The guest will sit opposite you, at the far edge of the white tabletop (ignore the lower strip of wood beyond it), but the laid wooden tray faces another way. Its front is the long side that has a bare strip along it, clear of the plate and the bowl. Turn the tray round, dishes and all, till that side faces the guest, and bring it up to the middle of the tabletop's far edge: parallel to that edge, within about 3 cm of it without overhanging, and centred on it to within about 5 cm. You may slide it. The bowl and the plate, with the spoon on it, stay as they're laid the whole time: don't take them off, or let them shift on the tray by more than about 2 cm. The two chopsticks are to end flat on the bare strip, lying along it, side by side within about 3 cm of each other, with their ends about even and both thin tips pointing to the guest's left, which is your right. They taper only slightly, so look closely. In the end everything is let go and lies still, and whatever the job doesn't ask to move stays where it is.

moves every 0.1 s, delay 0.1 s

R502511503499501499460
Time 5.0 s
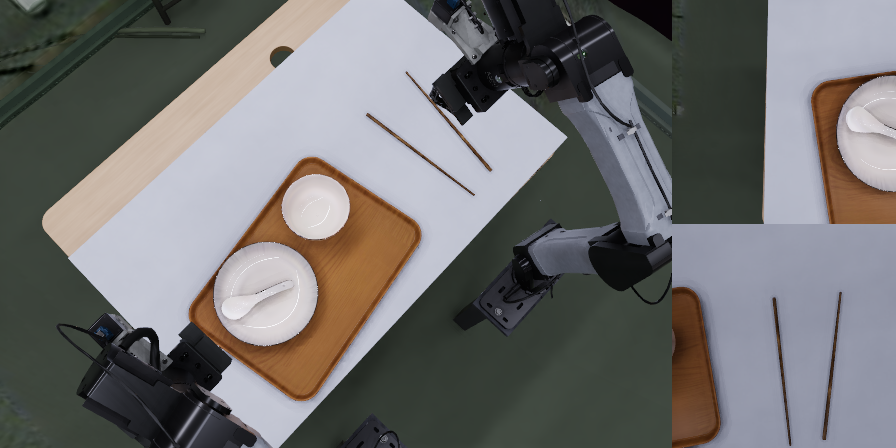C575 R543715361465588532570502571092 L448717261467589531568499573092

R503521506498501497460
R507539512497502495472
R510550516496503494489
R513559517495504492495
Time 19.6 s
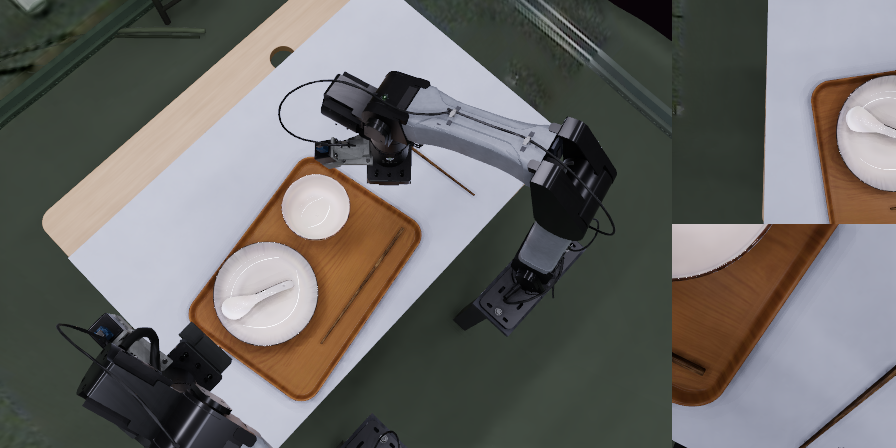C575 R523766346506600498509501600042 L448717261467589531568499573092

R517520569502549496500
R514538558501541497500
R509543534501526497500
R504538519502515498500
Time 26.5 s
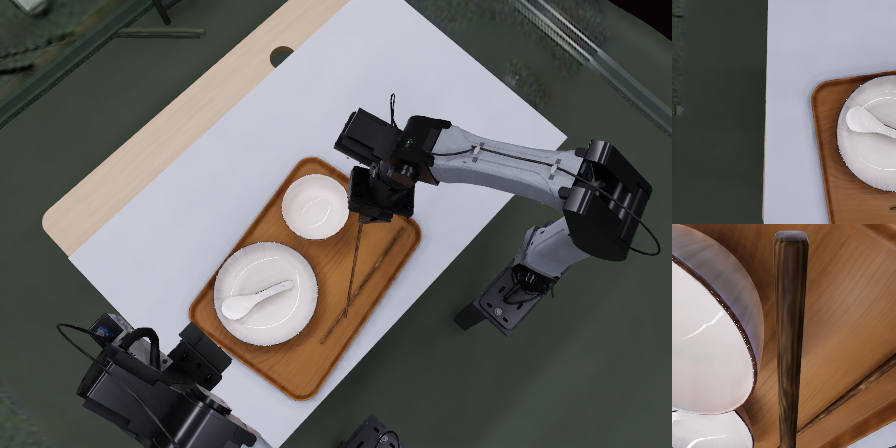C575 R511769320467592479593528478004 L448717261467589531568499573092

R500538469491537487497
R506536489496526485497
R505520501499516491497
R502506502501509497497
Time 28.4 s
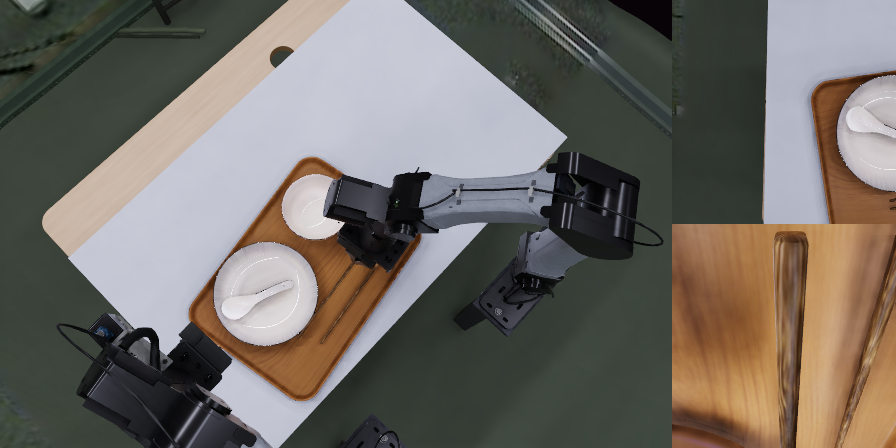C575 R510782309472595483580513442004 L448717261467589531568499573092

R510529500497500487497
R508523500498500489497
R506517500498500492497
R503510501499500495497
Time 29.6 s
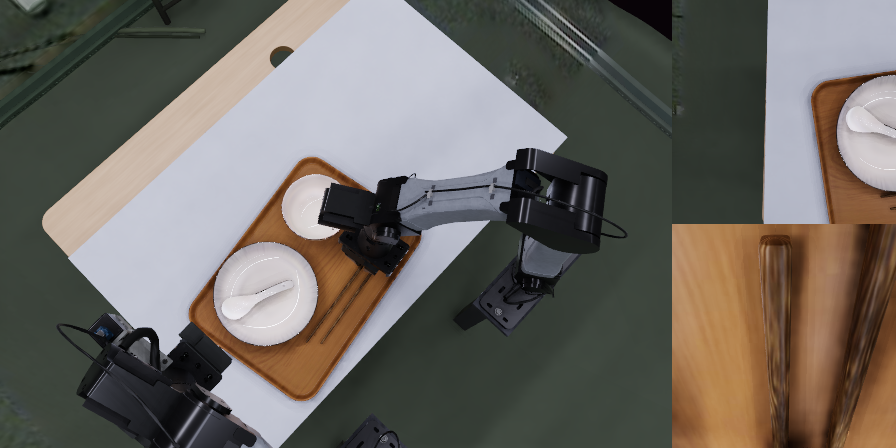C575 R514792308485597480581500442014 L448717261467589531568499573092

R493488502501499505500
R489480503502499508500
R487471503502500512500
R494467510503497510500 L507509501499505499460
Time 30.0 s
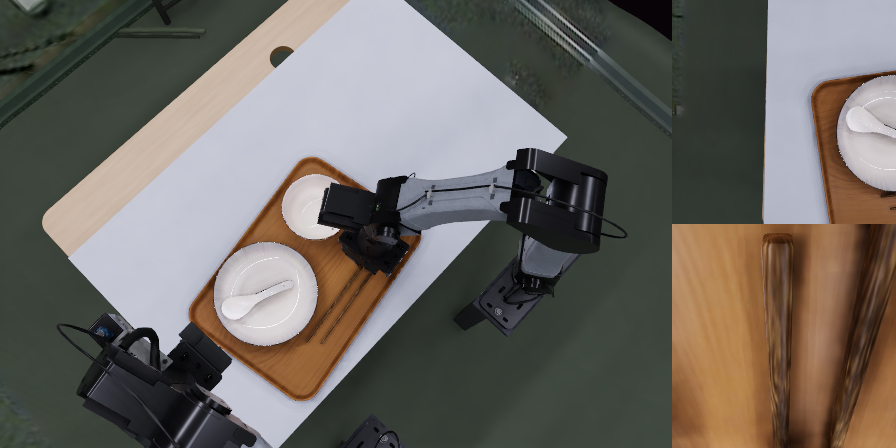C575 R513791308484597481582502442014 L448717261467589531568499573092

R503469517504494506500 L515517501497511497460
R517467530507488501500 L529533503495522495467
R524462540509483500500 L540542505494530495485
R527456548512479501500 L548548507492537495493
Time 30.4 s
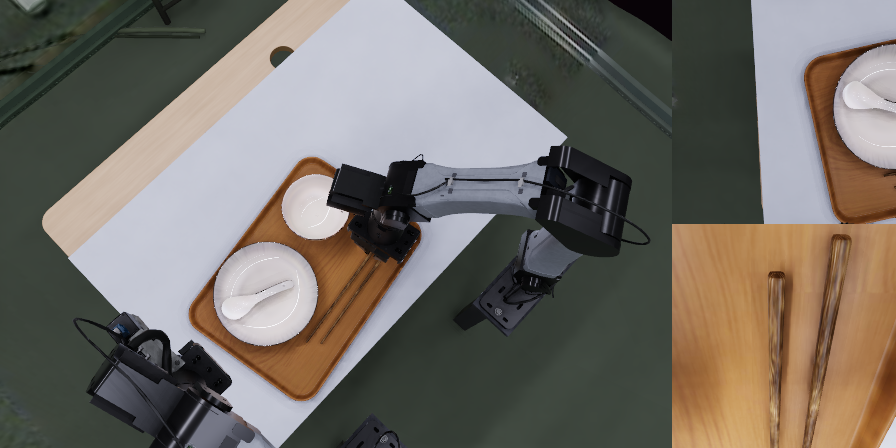C575 R519783313487597481584500446014 L453725260476592530576499565043

R528454552514475502500 L549550508492540496500
R532455553516473502500 L549552507491541497500
R534456554517472501500 L549553506490541498500
R536456554517471501500 L548553505490541499500
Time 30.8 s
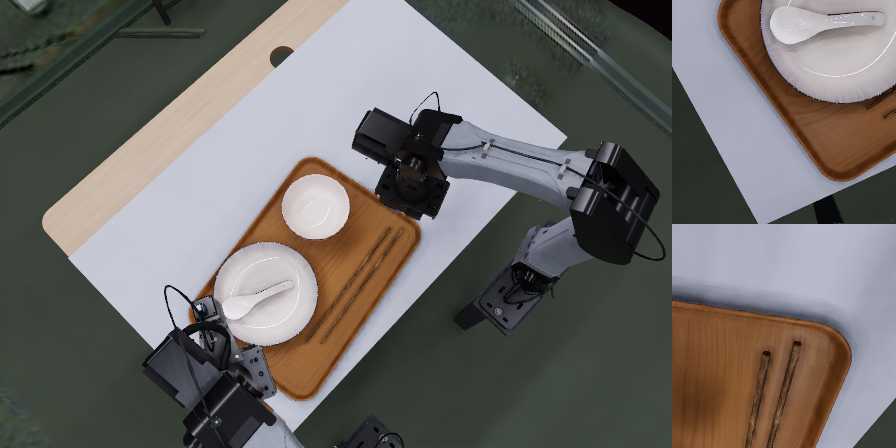C575 R531770329494599488592501462014 L470743262494597525596498530039

R537457555517471500500 L546553503489540500500
R539457554518470500500 L545553500488539503500
R540456553518470499500 L544553499488538504500
R541455552519470499500 L541552498488536506500
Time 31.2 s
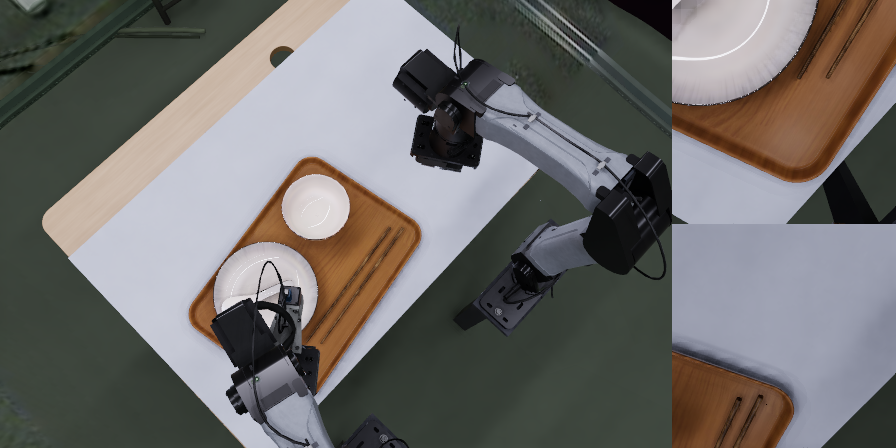C575 R544757346497600500599503483014 L487762265505599514599497484039

R541454551519470498500 L538552497488534507500
R542455548518470498500 L529543495489526506500
R541456545517470498500 L520533494491519506500
R532464535514474499500 L508518496495511505500
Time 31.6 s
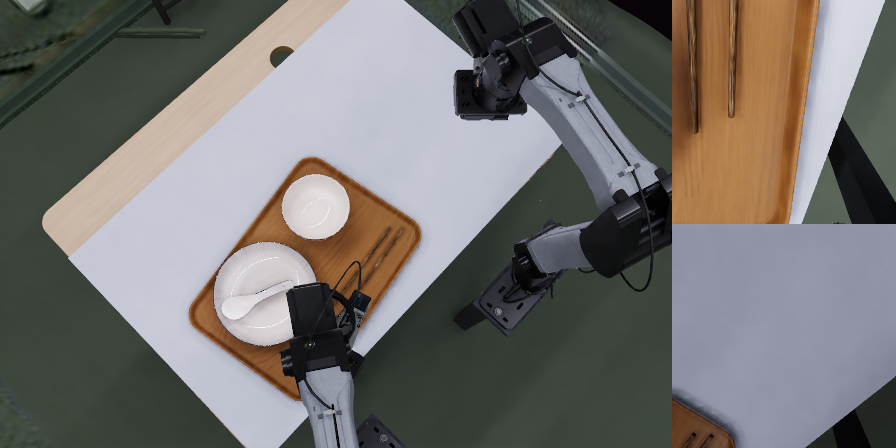C575 R558745363495599516600504506014 L500777266504600502586497450039

R522472525510477499500 L502509496497505503500
R509483513506483500500 L498505497498502502500
R501491506503489500500 L498504497
R497495501501493501500 L498504497
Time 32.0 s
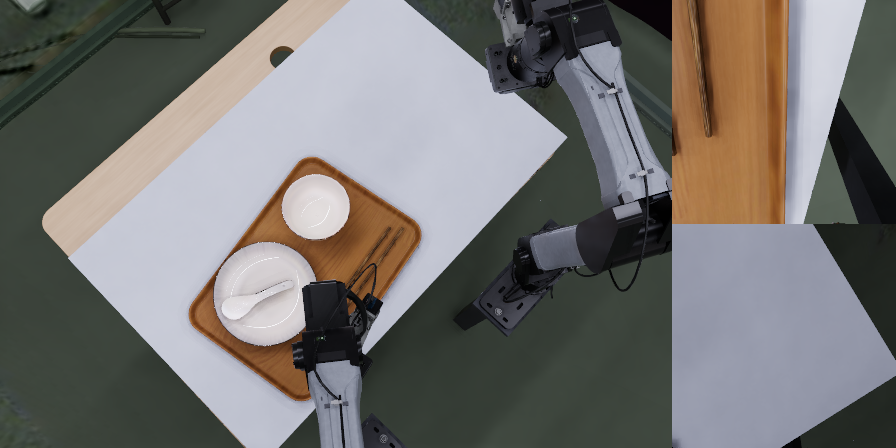C575 R566737371495597525597499524014 L502780265503600499583497445039

R497496501501496502500 L498504497
R497495501501498503500 L499503497
R497495501501499503500 L499502498
R497496501
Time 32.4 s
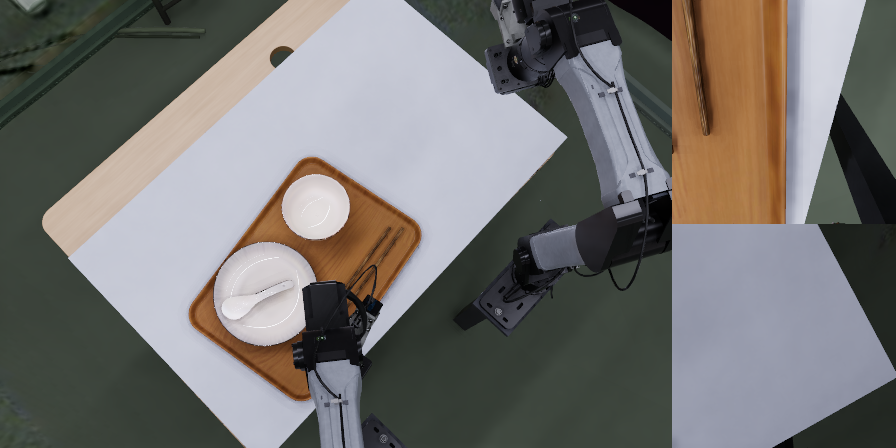C575 R566737372494597524596499528014 L501780265502600498583498444039

R498497500
hold
hold
hold
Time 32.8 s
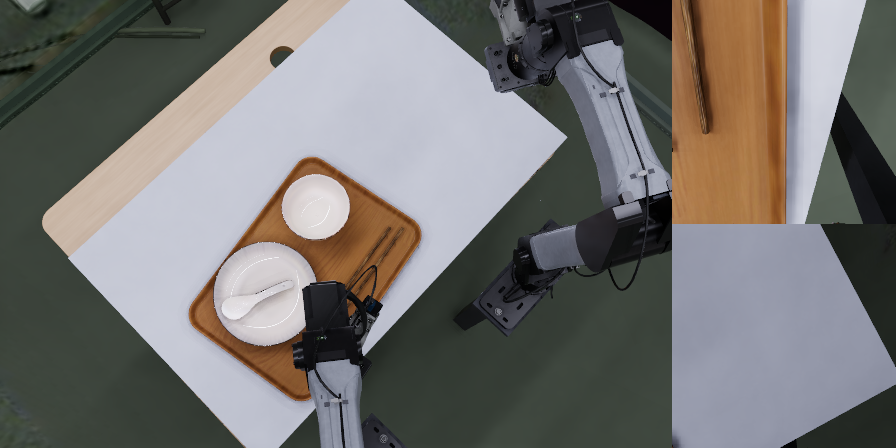C575 R565736372492597525596501528014 L501781265501600498583498444039

hold
L501510500
L502518500
L502521497
L501518496
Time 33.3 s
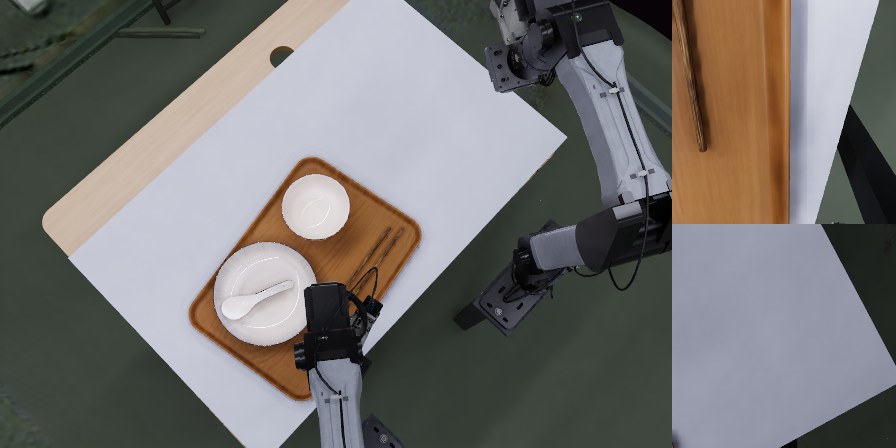C575 R565736372492597525596501528014 L501785265501600499582498443039

L501514497
L501511498
L501509499
L501506499
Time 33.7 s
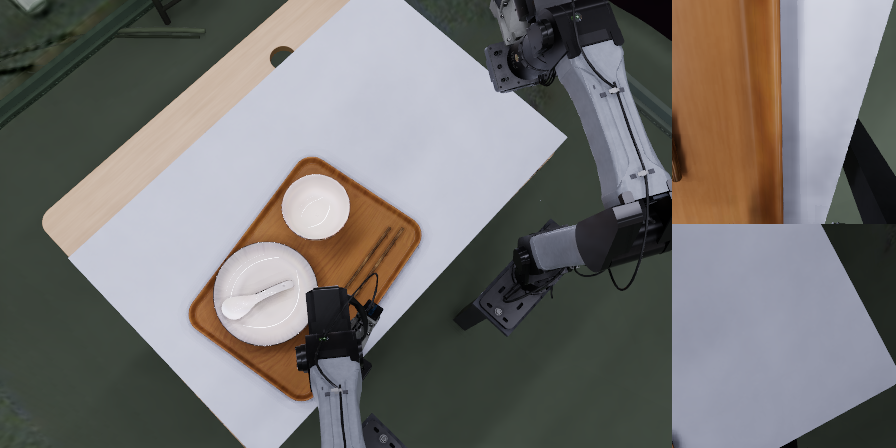C575 R565736372492597525596501528014 L502790264501600498582498443039

L500506499
L500506500
L500506499
L500505499
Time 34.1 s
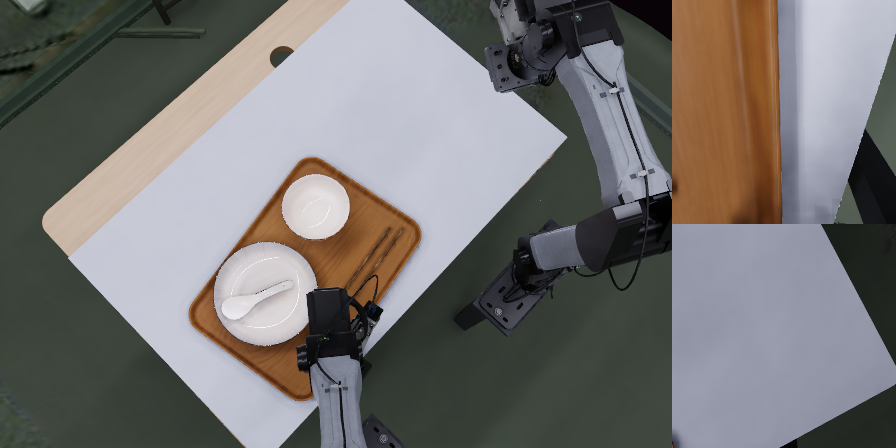C575 R565736372492597525596501528014 L502792264501600498582498443039

L500505499
L500505499
L500505498
L501505498
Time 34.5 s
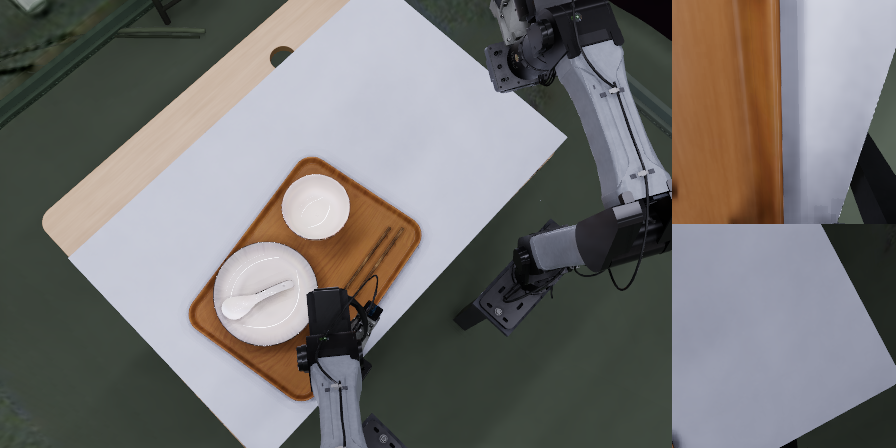C575 R565736372492597525596501528014 L502792265501600499582498443039

L501505498
L501504498
L500504498
L500504498
L500504497
L500504498
L500504497
L500504498
L500504498
L501504498
L498502499499498500495
L495499501499498500495
L496500500499498500490
L498500500499499499492
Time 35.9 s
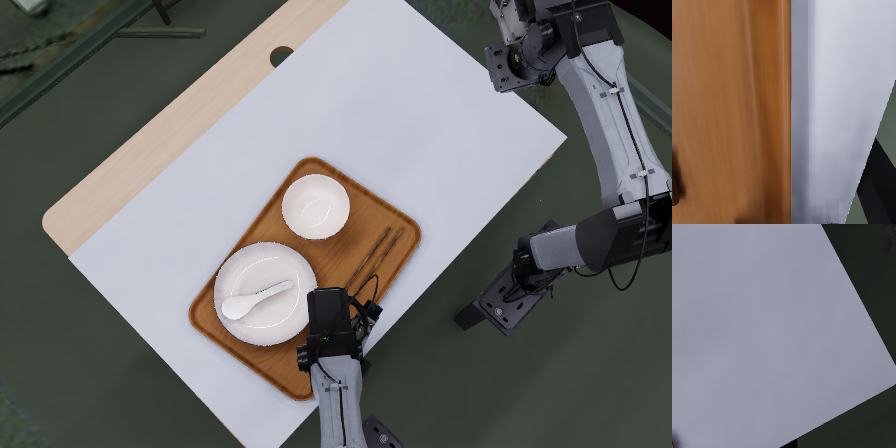C575 R565736372492597525596501528014 L501792265500600499582500443033

L499500500499499499470
L499500500499499498473
L500500499499499498492
L500500500499499498492
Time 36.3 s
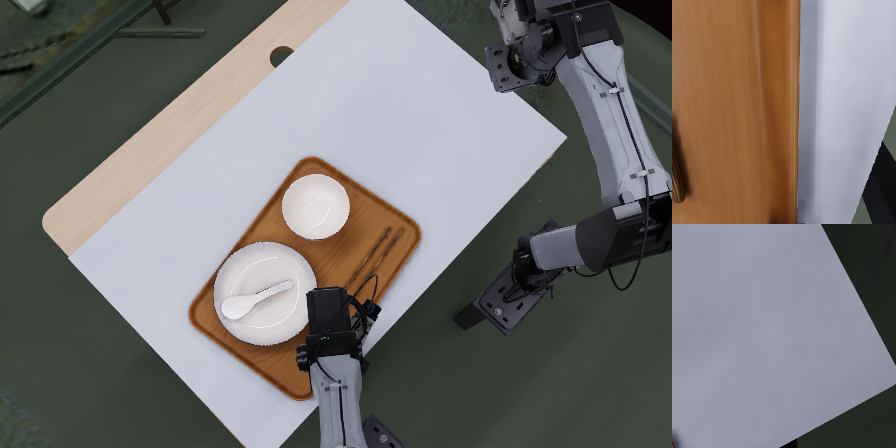C575 R565736372492597525596501528014 L501792265499600499582501443009

L500500499499499498492
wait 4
L500495499
L500491499
L502491504
L503491507500498498492
L508492515500495498492
L513493523500493498492
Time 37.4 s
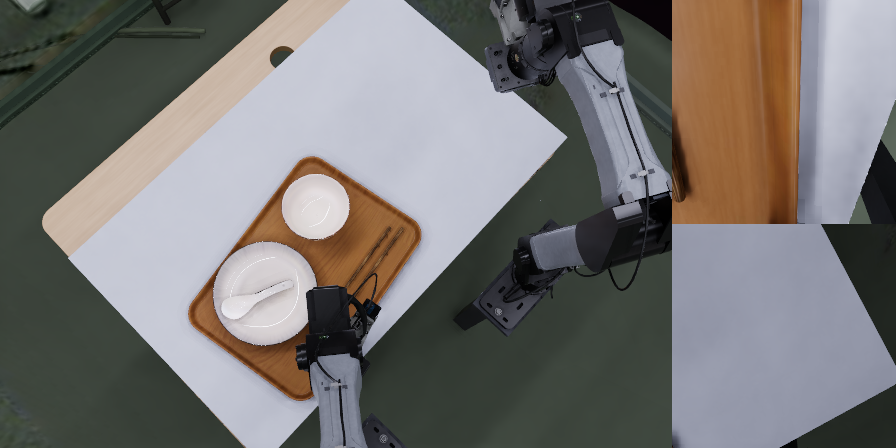C575 R565736372492597525596501528014 L501792265499600498582500443009

L520492534501488498492
L526491542503485497492
L522491536504487497492
L523491537504485496492
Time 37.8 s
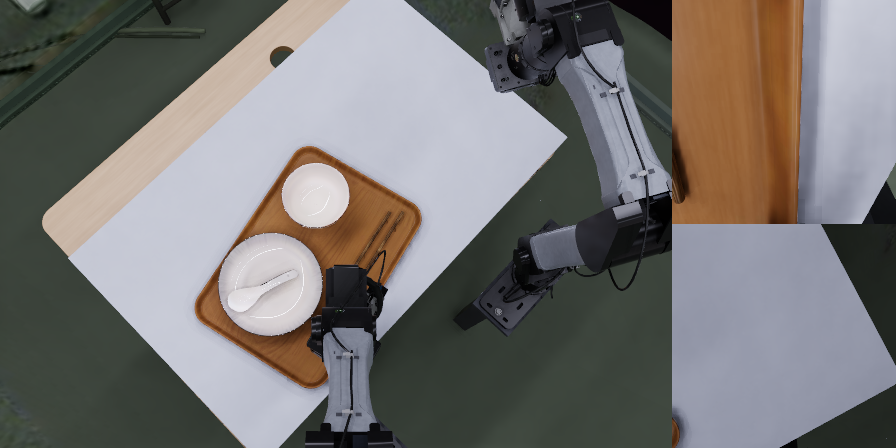C575 R565736372492597525596501528014 L505792272497600495586500449009

L526490541504483496492
L523491537504484496492
L525490538505482495492
L528490541505481495492
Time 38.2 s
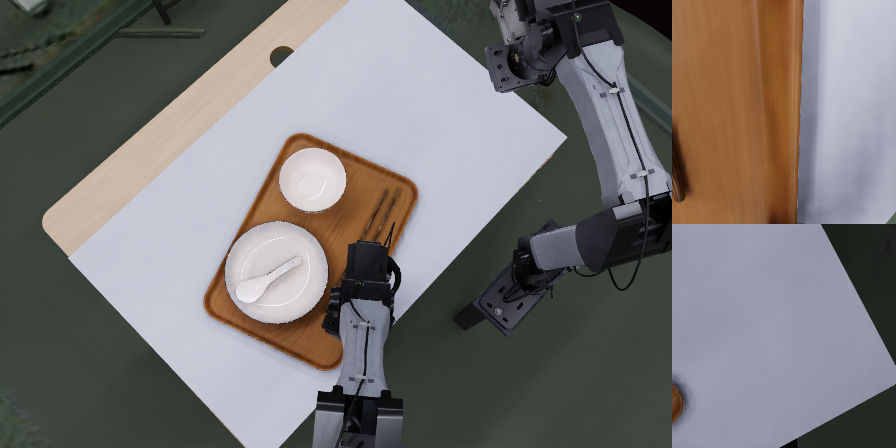C575 R565736372492597525596501528014 L510792280495600494591502459008

L525491537504483495493
L527490538504481495493
L529490540504478495493
L526490536504481494493
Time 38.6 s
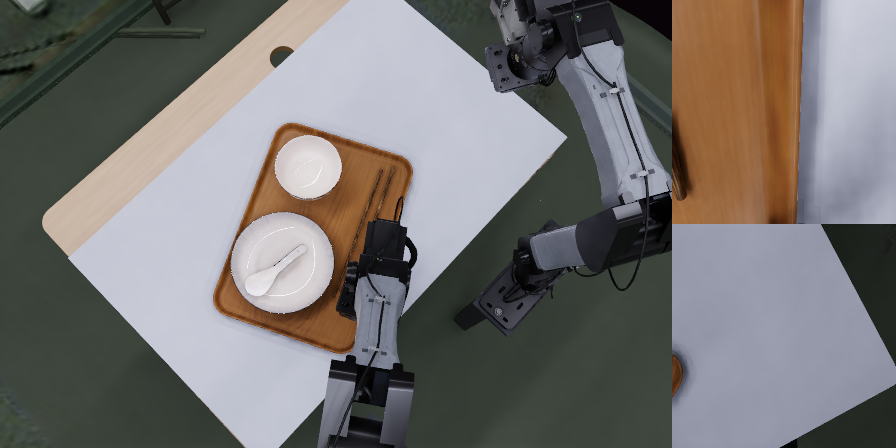C575 R565736372492597525596501528014 L516792289495600495596503471008

L526491538504479494493
L528490541504477494493
L525490535504479494493
L526491537504477494493
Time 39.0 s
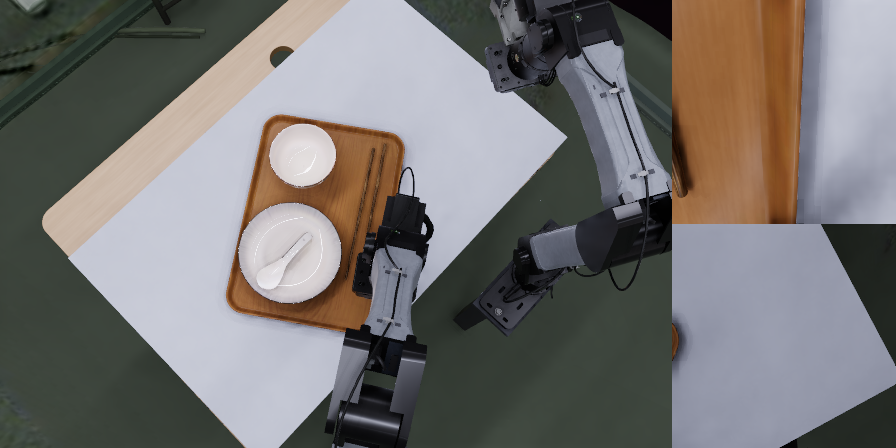C575 R565736372492597525596501528014 L521792299494600495599505485008

L527490540504475494493
L529490547504471494493
L528490548504470494493
L526490548504469494493
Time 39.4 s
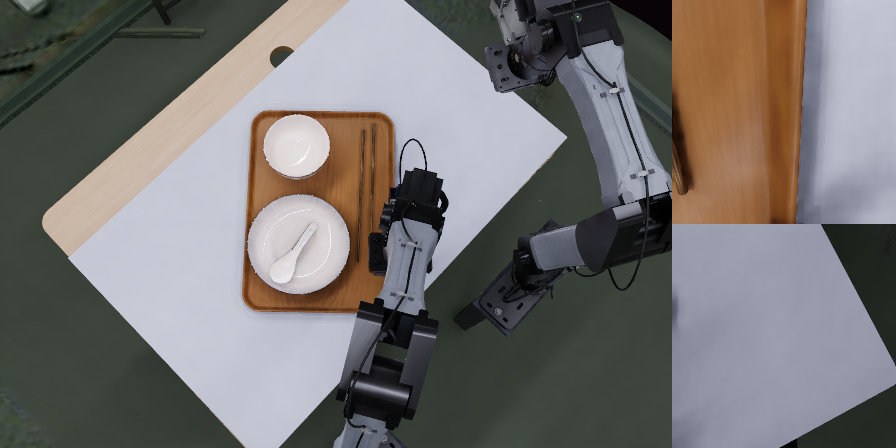C575 R565736372492597525596501528014 L527792310494600495600506503008

L523490545504470494493
L519490535504475494493
L516491530504477494493
L515491527504478494493
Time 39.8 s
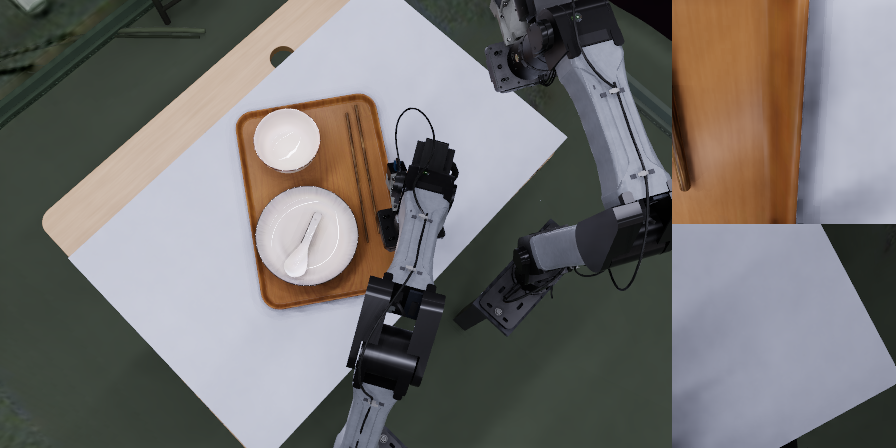C575 R565736372492597525596501528014 L531792321494600495597507522008

L515491526503479494494
L513491523503481494494
L512491520503483494494
L511491518503484494494
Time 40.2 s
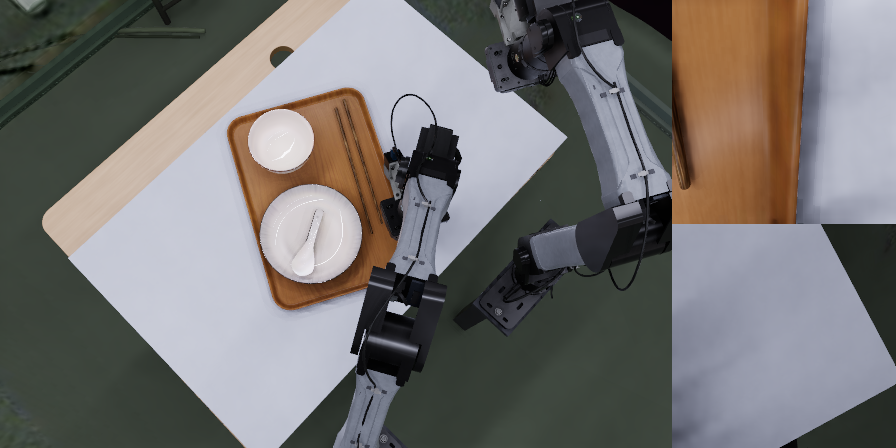C575 R565736372492597525596501528014 L533792326495600495594507533007

L511491518503484494494
L511491518503484494494
L510491515503486494494
L509491514503486495494
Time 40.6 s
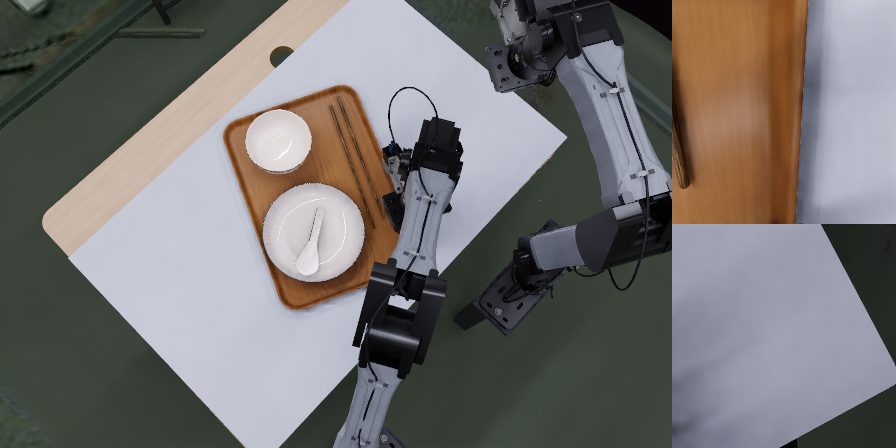C575 R565736372492597525596501528014 L534792329495600495592507538007

L509491514503486495494
L508491513503487495494
L508491511503489495494
L508491510503489495494
